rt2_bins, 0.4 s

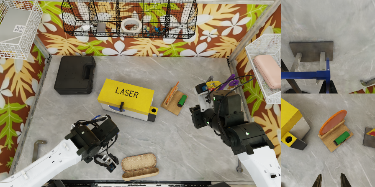R 308 -218 233, 60 22 -77, 34 -94 0, 28. L 180 183 116, 13 19 -97, -74 68 3, 4. Camera 66 -2 834, 46 -1 -89, 1 -100 1

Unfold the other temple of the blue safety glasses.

0 128 128 128 128 128 128 178 128 127 120 128 129 129 255
